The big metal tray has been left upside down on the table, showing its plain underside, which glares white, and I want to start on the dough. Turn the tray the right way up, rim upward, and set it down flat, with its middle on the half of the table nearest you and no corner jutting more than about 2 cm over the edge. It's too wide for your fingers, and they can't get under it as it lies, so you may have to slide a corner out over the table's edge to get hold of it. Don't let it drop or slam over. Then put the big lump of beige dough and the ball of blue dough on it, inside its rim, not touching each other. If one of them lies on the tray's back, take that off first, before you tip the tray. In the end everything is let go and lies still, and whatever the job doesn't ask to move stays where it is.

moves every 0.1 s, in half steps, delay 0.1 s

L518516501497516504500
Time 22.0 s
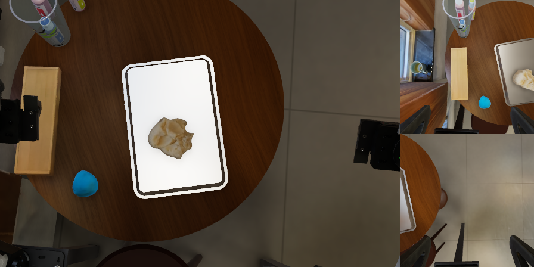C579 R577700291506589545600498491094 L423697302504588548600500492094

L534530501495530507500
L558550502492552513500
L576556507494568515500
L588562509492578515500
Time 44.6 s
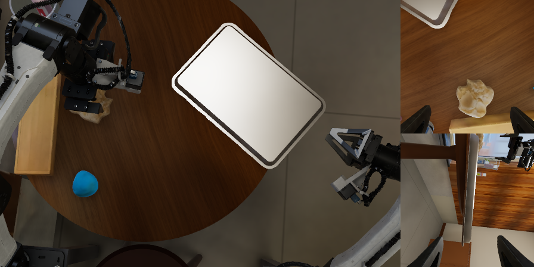C579 R569769304411509545489401500065 L453743322523597494481498402093

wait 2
R478502515500494500495
R457504530500488502495
R439506544497484504493
R431504555497482508495
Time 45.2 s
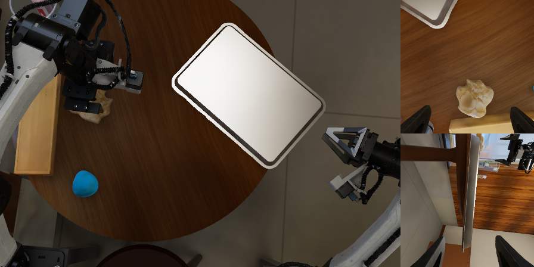C579 R566770305409509541489401499059 L453743321523597494481498402093

R440500554497488508494
R450498549495492509500
R465492535493496509500
R478490527493500509500
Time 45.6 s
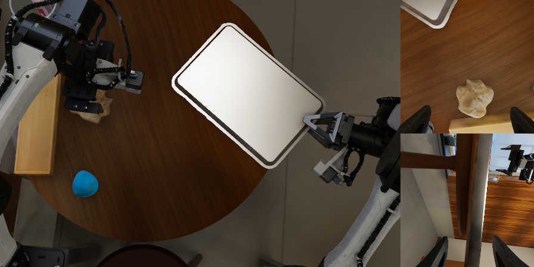C579 R555772312405508531490401496053 L453743321523597494481498402093

R489488517491502509500
R496488512491504507500
R499488510491504505460
R499488508493502505460
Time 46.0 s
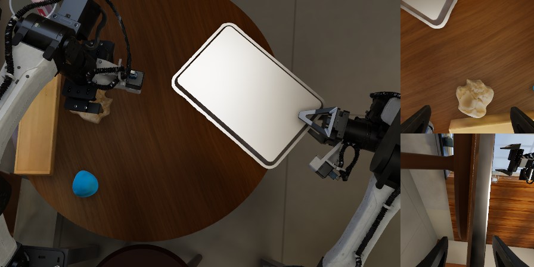C579 R553772314405507530492400498034 L453743321523597494481498402093

R499488508495502505465
R499496508504500499483
R499498506504500499483
R499498506502500498483
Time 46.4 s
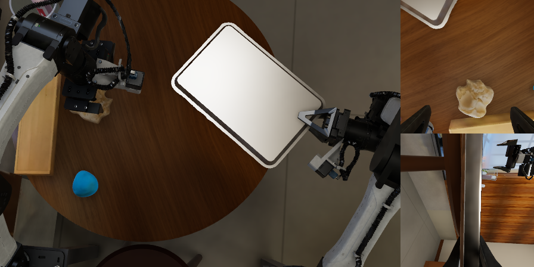C579 R553771314405506531495400502017 L453743321523597494481498402093

R499498506
R499498504
R501498504
hold
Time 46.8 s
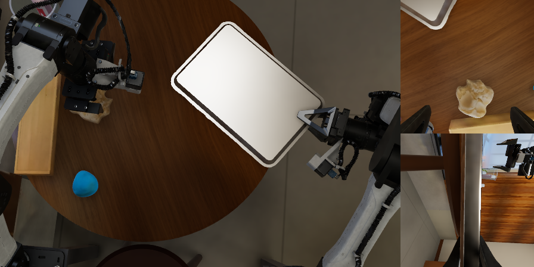C579 R553771314405505531495400501017 L453743321523597494481498402093

hold
hold
R504452503522500489490
R505406507541500482490
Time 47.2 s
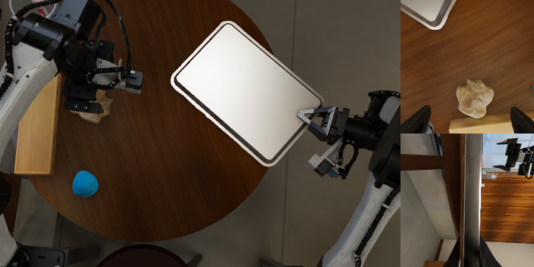C579 R553771315405505531495400501017 L453743321523597494481498402093

R504376501554500476490
R503368496558500474485
R496372483556502476486
R495370479555504480486
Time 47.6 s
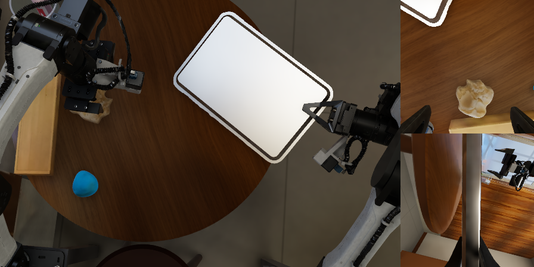C579 R553755315406510531482404477014 L453743321523597494481498402093

R494374475557506482486
R492378475559506482490
R490400474563504485490
R493414479565504483490
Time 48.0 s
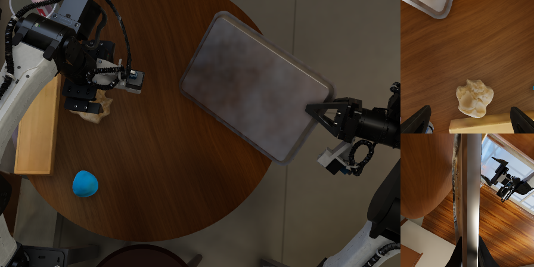C579 R551738311407516533469419450014 L453743321523597494481498402093

R496428483571502482490
R496434483576502481490
R498436486580500479490
R498436486582500480490
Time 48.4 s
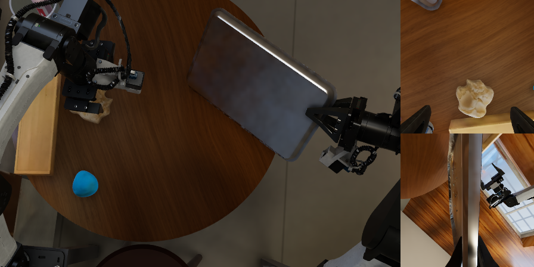C579 R550732308408518534462442428014 L453743321523597494481498402093

R500440486584500480490
R500444486584500480490
R500454488584498480490
R501462490586498480490
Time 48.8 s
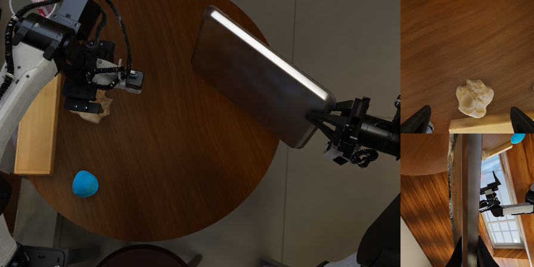C579 R549728306409519536460469414014 L453743321523597494481498402093

R501472490588496478490
R502478488590496479490
R502484488592496477490
R504488488595494475490
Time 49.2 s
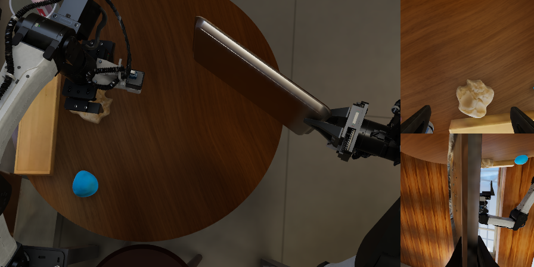C579 R549731304409520536464507407014 L453743322523597494481498402093

R503492490597494476490
R503494492598492476490
R501502490598492478490
R501508490596494480490
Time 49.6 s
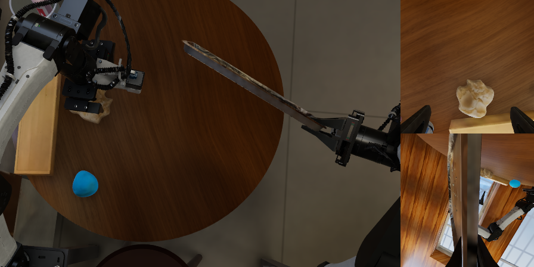C579 R548733302409520536475542413014 L453743322523597494481498402093

R501520490590494481490
R501526492589494483490
R506534501594494481490
R506544503594494481490
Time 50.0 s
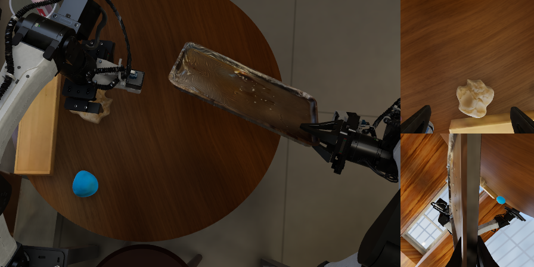C579 R547741300408519534491575435014 L453743322523597494481498402093

R506552501594494481490
R506556501596494482490
R505558497595496484490
R503556494593496483490
